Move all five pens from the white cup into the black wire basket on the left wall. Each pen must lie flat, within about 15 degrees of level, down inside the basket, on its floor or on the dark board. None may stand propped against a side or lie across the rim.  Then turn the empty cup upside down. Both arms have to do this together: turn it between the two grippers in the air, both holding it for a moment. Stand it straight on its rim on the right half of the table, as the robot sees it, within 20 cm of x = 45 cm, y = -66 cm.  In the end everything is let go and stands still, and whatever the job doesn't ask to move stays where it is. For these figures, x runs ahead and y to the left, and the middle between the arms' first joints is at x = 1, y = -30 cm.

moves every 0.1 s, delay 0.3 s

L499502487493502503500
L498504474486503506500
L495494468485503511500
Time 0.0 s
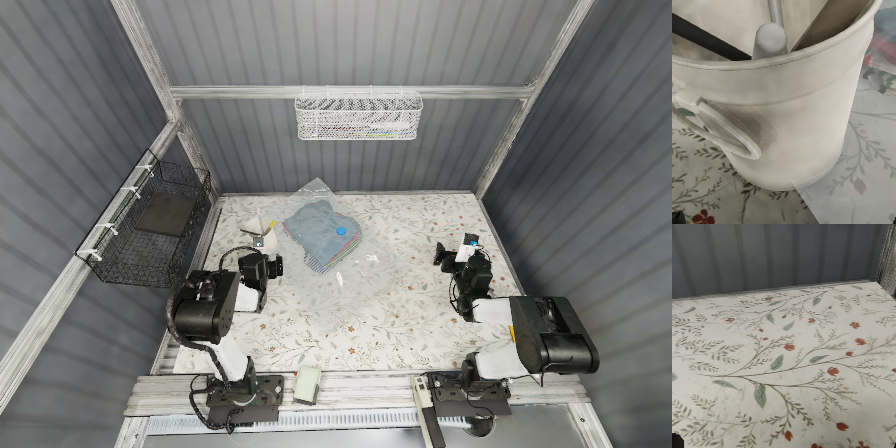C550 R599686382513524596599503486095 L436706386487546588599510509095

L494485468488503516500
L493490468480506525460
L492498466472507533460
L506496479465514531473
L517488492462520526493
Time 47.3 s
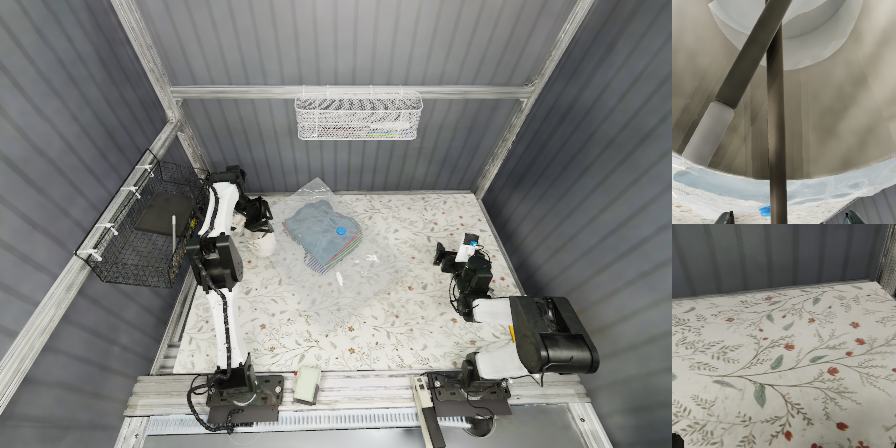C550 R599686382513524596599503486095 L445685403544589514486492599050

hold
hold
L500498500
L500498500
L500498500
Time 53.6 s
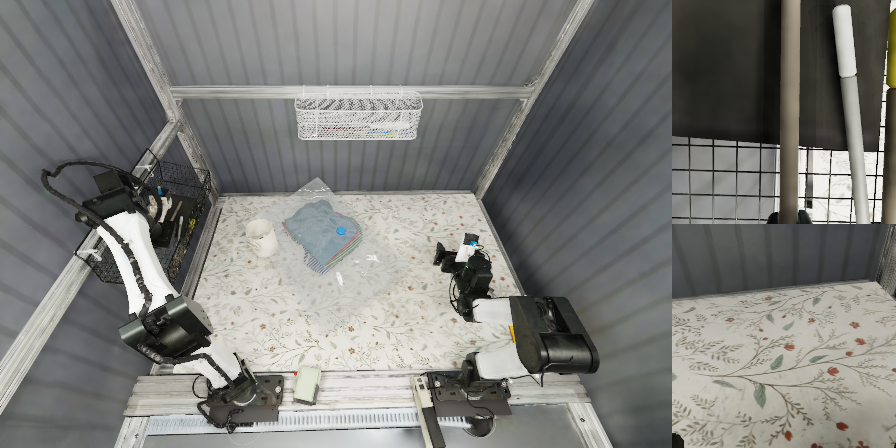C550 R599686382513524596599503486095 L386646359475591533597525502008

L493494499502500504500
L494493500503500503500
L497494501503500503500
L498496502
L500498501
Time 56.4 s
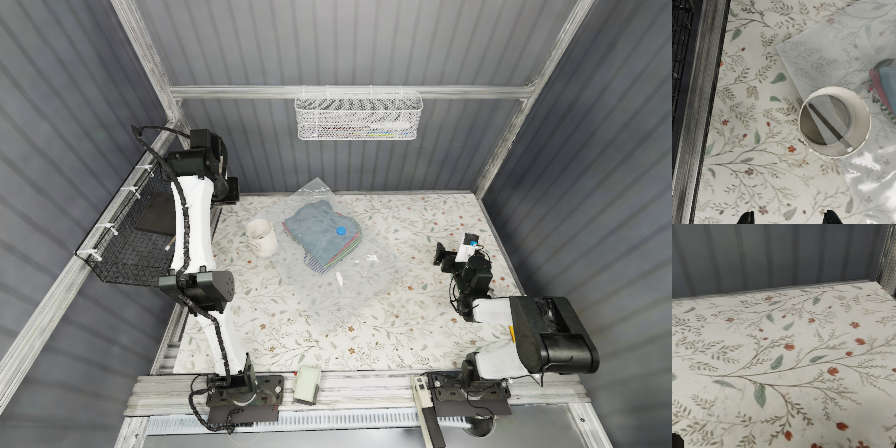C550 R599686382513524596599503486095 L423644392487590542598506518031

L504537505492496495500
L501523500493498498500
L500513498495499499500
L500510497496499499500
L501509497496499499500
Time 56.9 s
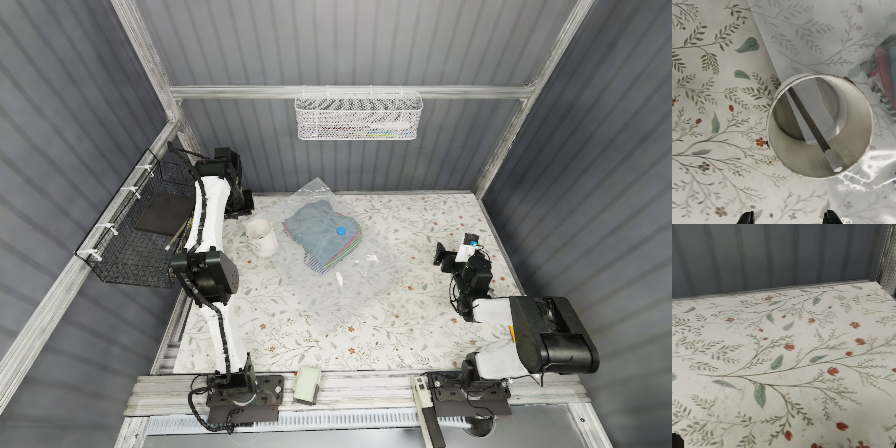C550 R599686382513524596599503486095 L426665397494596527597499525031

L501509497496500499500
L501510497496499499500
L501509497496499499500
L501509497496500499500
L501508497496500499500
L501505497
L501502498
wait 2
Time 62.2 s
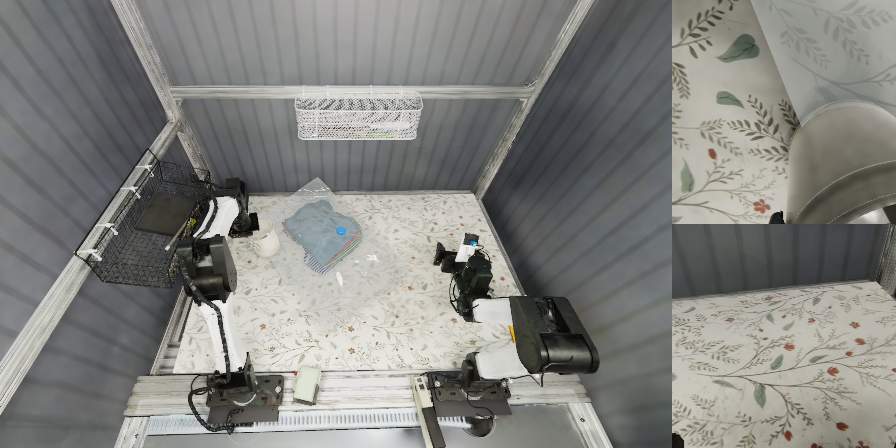C550 R599686382513524596599503486095 L422696402494597523597500525005

hold
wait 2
L500492491498495501496
L499485482496490501496
L500481477498476502496
L500478474501463503496
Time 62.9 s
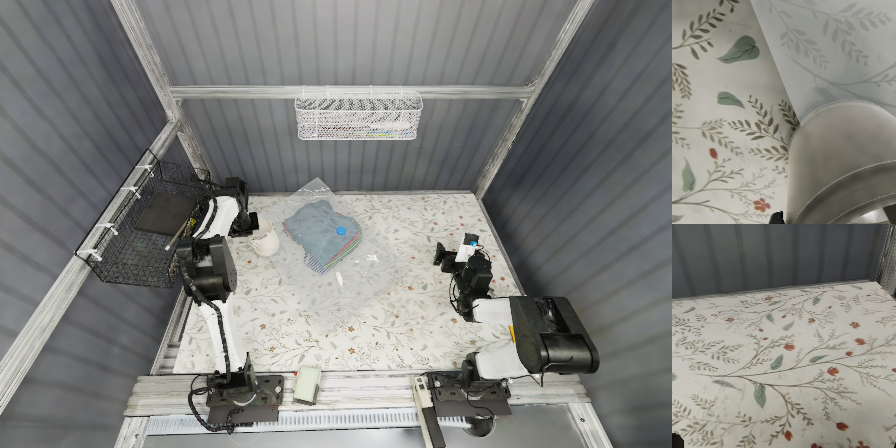C550 R599686382513524596599503486095 L422696402494597523597500525005

L503482469503453504496
L510490463502448503496
L513498461500446503496
L512501461499446503496
L510503478503455502496
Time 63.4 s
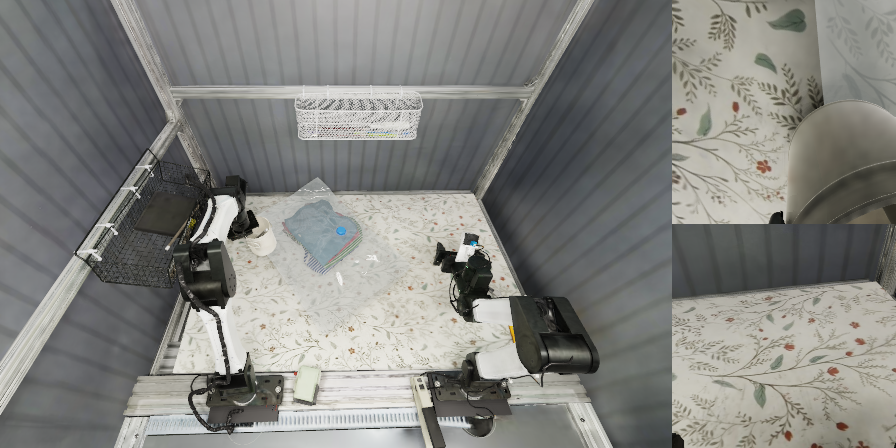C550 R599686382513524596599503486095 L422690395486597519583501556005

L510505491507465501496
L505511496505478501496
L501518494502488501496
L498515491499494502496
L498511489497497502496
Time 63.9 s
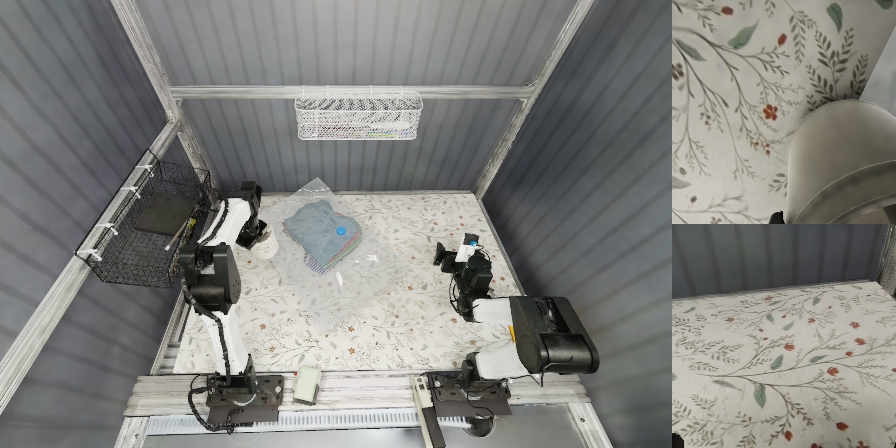C550 R599686382513524596599503486095 L428691387479597511544499590005

L498504492499498503496
L498502494499499503496
L498502494499499503528
L498500495499499503528
L498500495499499503520
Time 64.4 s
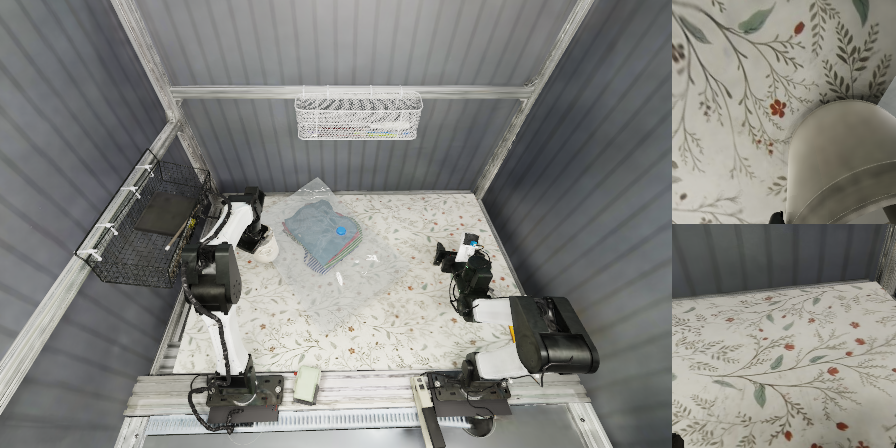C550 R599686382513524596599503486095 L429695385479597509538500593005

L498500495
L498501495
L499501495
L500501496
L501500498
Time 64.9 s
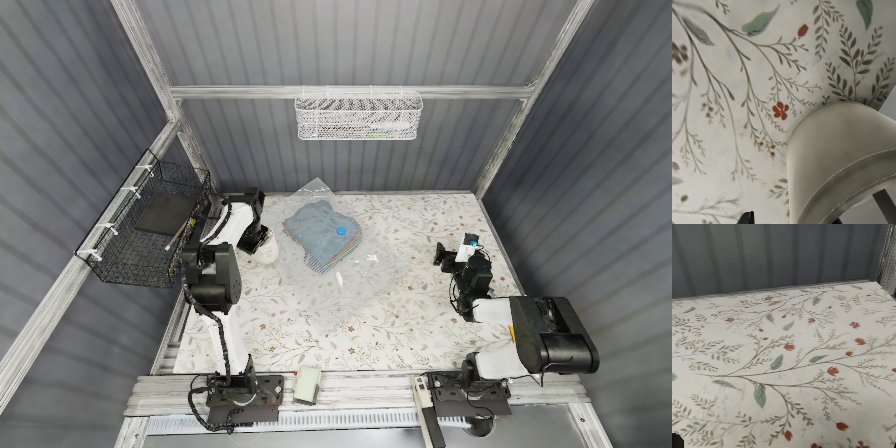C550 R599686382513524596599503486095 L428695385478597509537500593031

hold
hold
hold
hold
L503492491497499499500
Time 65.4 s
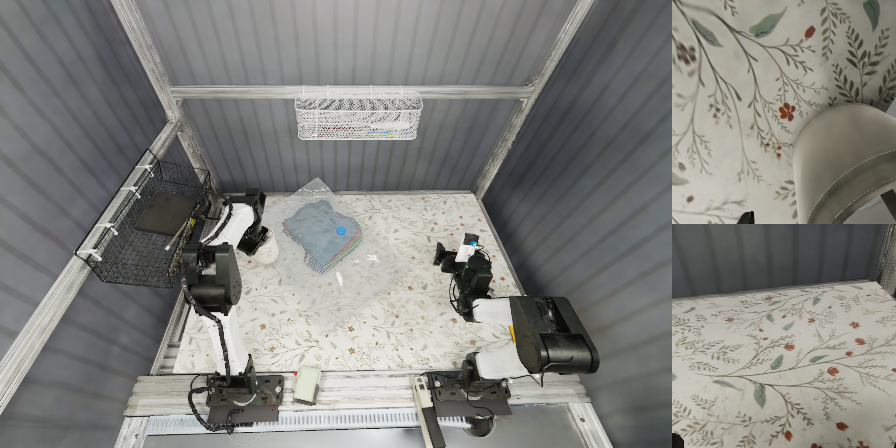C550 R599686382513524596599503486095 L428696384476597508537501593031

L506484483494499499500
L511472483495502497500
L514462487496506496500
L515462475494509495490
L515467460491511494490
L515465457492513493494
L514460463496514492500
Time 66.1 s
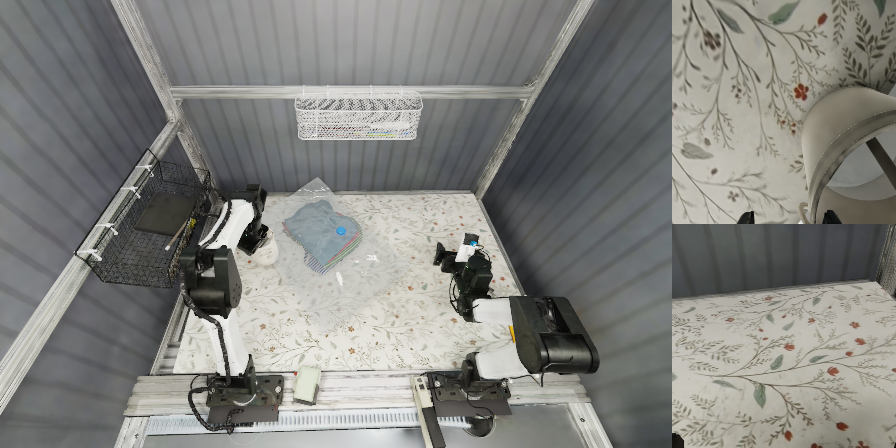C550 R599686382513524596599503486095 L430688380477597506538504592030

L514464490502516491500
L514469515507517489500
L514472540512518488500
L514475552513519487500
L511483552511517488500
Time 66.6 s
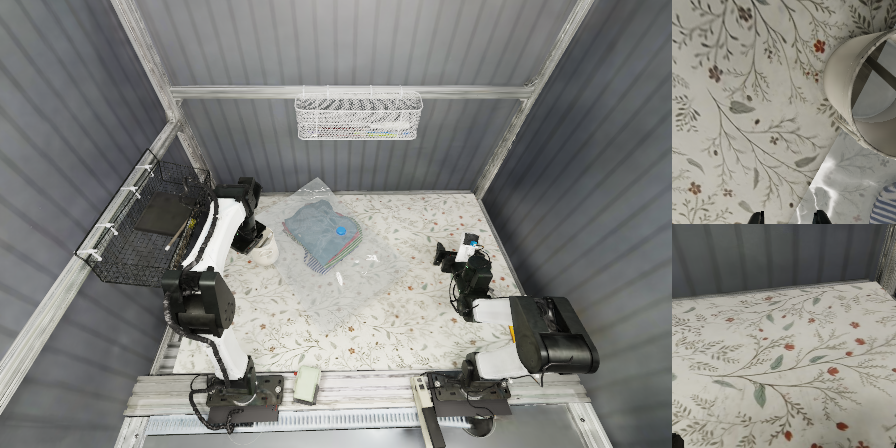C550 R599686382513524596599503486095 L434671370484598509551501586022

L509492546508515490500
L506498531504509494500
L504500521503505497500
L502503513501503498500
L501505509500502498500
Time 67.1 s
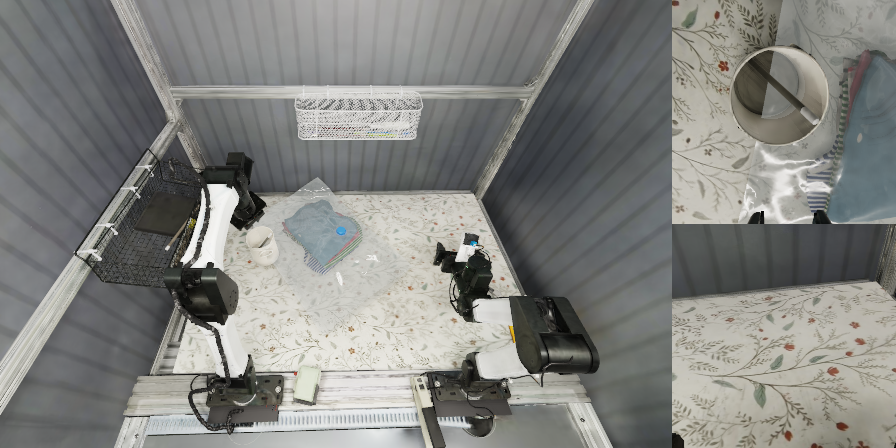C550 R599686382513524596599503486095 L438659386498596528564480574022

L500506509
L501506509
L501507509499502498500
L501507509499502498500
L501507507
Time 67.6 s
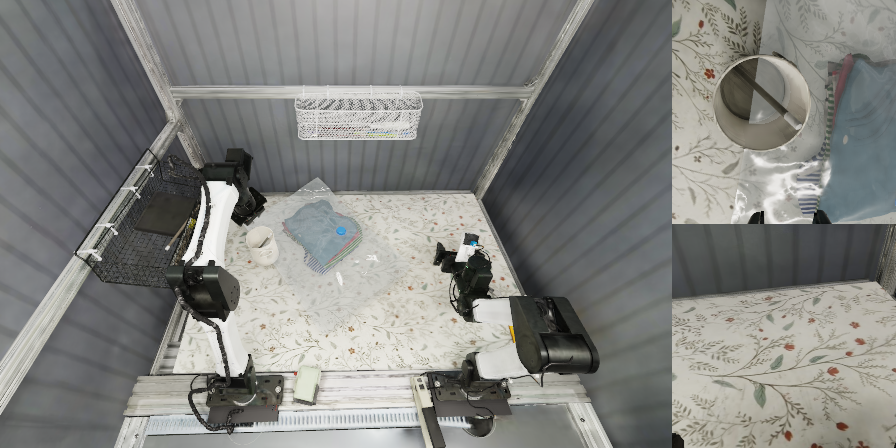C550 R599686382513524596599503486095 L439658389499595530565478572022

L500505504
L500501502
hold
hold
hold
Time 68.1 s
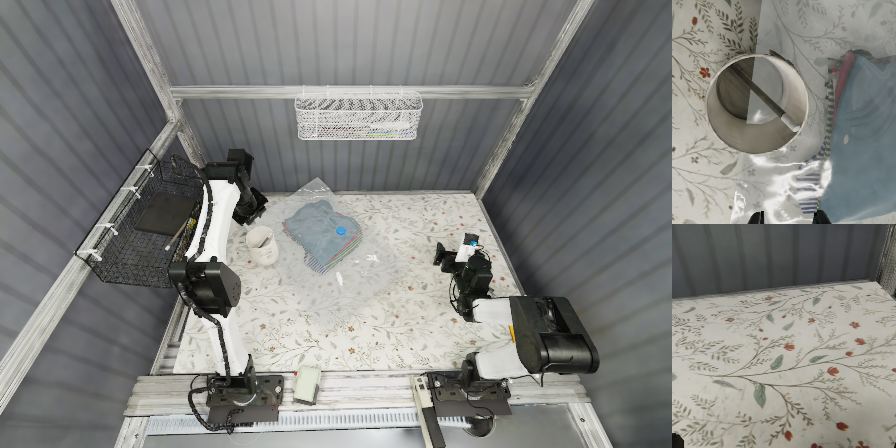C550 R599686382513524596599503486095 L439660390500596528566479572022

hold
L501508506499487492500
L502516511498475483500
L500530514494463477500
L498540514491456475500
L498547512487453474500
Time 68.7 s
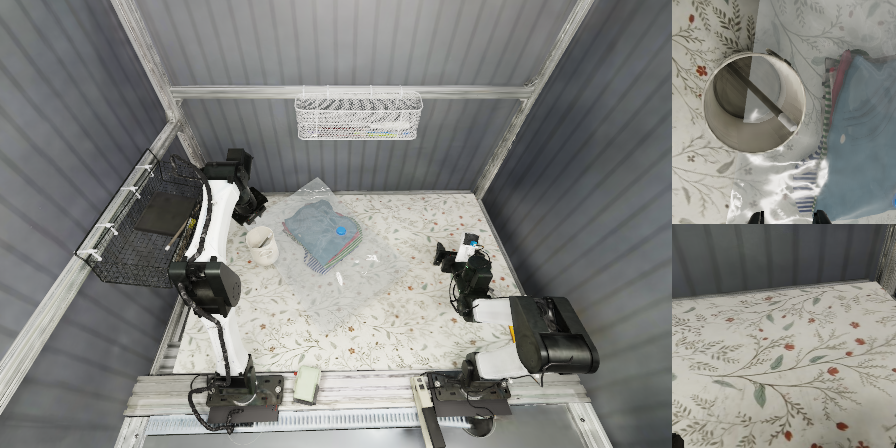C550 R599686382513524596599503486095 L439661391503596528563476574022

L499550510485452474500
L496547510486456476500
L494545509487460478500
L500534510492472483500
L507526510497483487500
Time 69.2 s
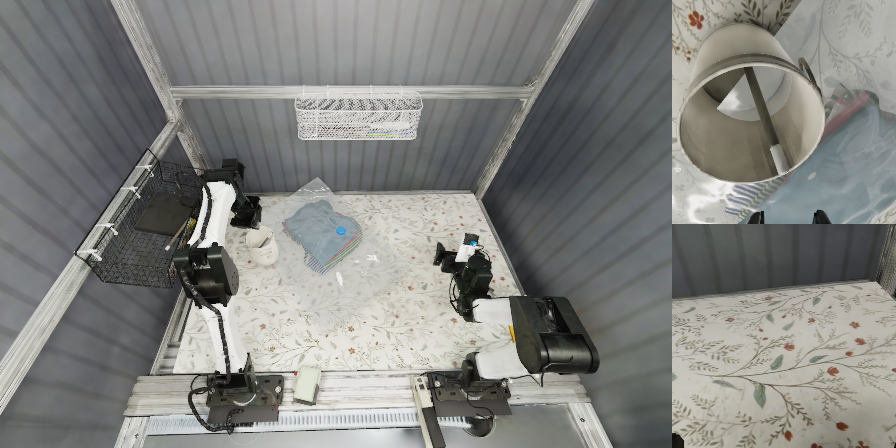C550 R599686382513524596599503486095 L436676396516597520511478597022

L515523509500492490500
L519524507501496491500
L518527503500498492500
L518528500499500493500
L513521496498500496500
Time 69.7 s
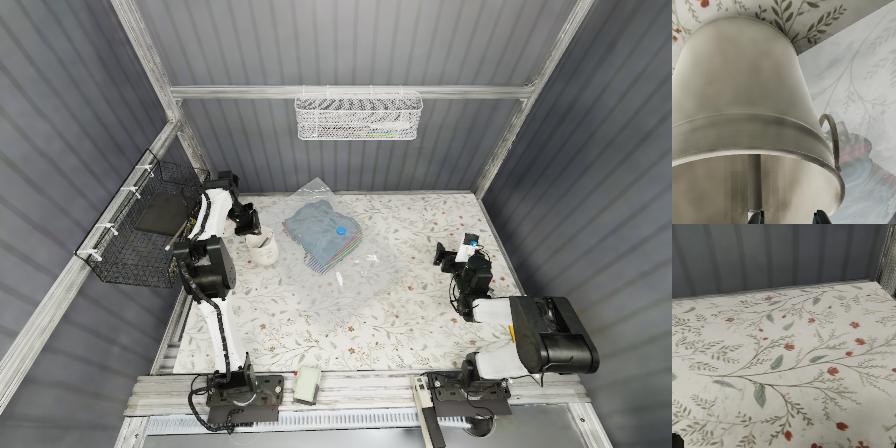C550 R599686382513524596599503486095 L434689399527594519480486597022

L508514493497500498500
L507509493497500499500
L507506494497500499500
L507505494497500499500
L507505494497500499500
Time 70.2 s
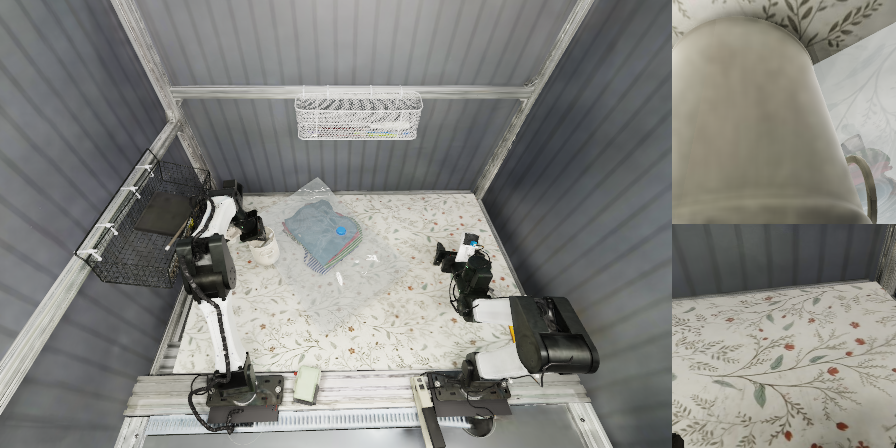C550 R599686382513524596599503486095 L437696399531593519479487597022

L507505494497500499500
L507505494497500499500
L506505494
L506504494
L504502497
L500498500
L498497501
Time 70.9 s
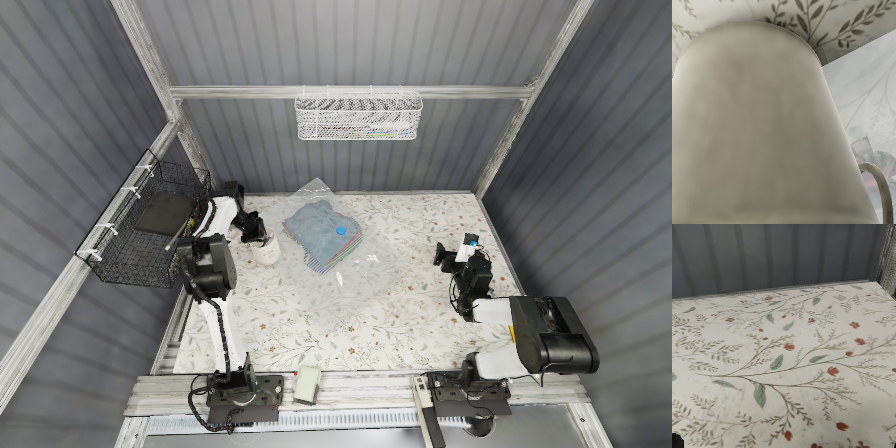C550 R599686382513524596599503486095 L438698398532593517479489597022

L498497500
L498497500
L498497501
L498498500
L499498500
L499498500
L500498501
L500498500
L500498501501500500478
L500498500500500500478
L500498500500500500493
L500498501501500500494
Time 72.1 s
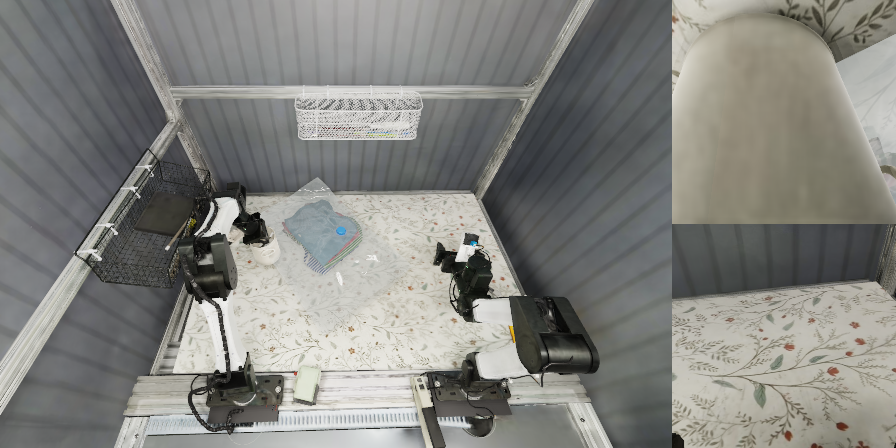C550 R599686382513524596599503486095 L439698397532593516479490597015

L500499501501500500494
L500500500500500500494
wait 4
L504491493498499500494
L509482486495497500494
L512471482494497501494
L515461482496498502494
L516451480497500503494
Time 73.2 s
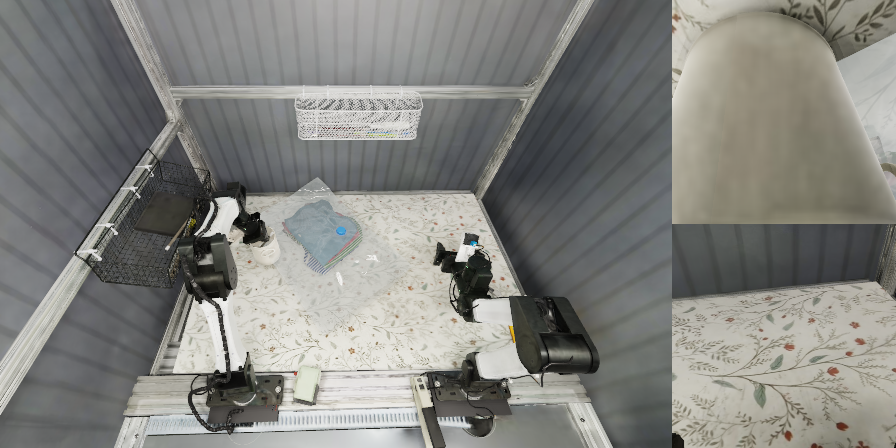C550 R599686382513524596599503486095 L439698397532593515478492597007

L515447476496500503494
L514446476497503503494
L514448476497506503494
L512452484503516504494
L509456493510524504494
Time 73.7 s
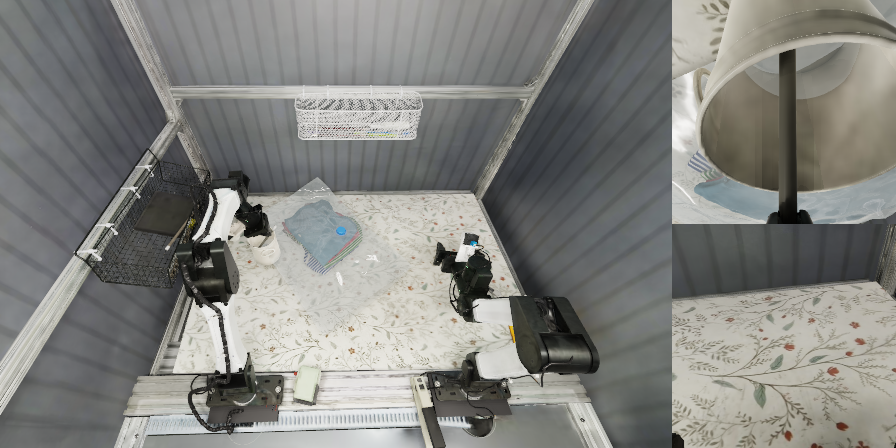C550 R599686382513524596599503486095 L445682393532594514478493597007

L499474499513536510494
L491492503514544515494
L489499504514548522494
L490498504516550526494
L495485495518551529494
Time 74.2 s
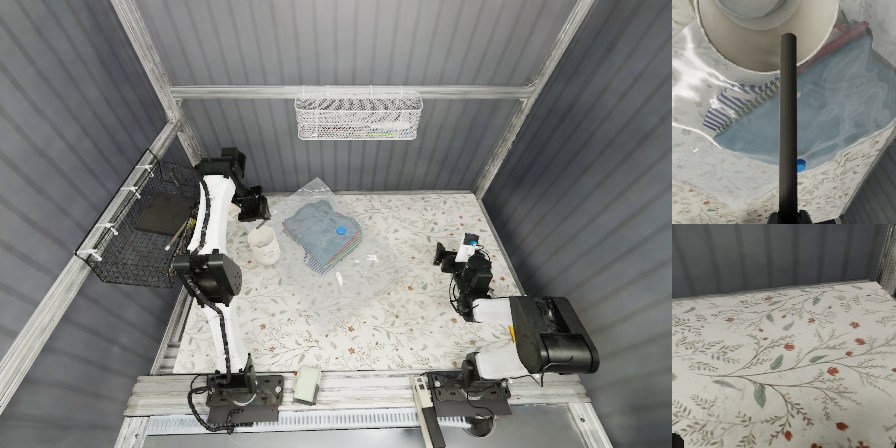C550 R599686382513524596599503486095 L448659392532592523501476597007

L500474487519552531494
L501452481526552525494
L499436480532551518494
L478438489534544512494
L462448499533539508494
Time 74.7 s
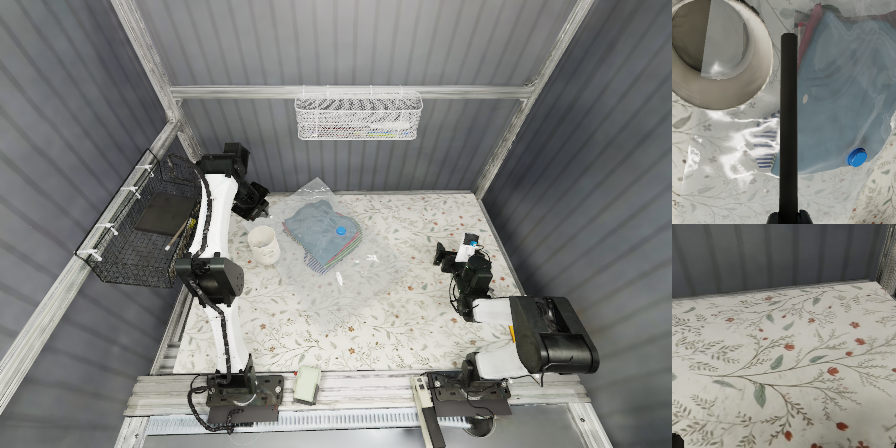C550 R599686382513524596599503486095 L447655391521594527561466572007

L440460511531529507494
L430466518531523507494
L426465513531517510494
L424466509530514512494
L419470495525508521494
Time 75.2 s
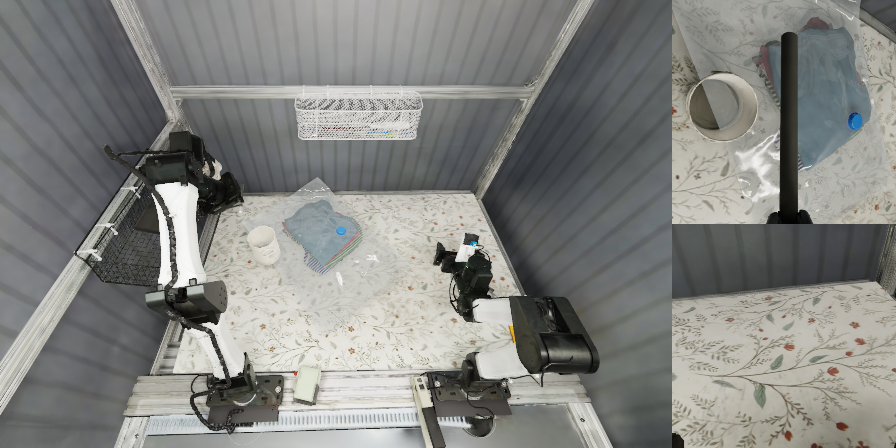C550 R599686382513524596599503486095 L432632384527582551586456526007

L413473484520503529494
L422481472509498536494
L433481464503495541494
L458489464493497544494
L477497466485499545494
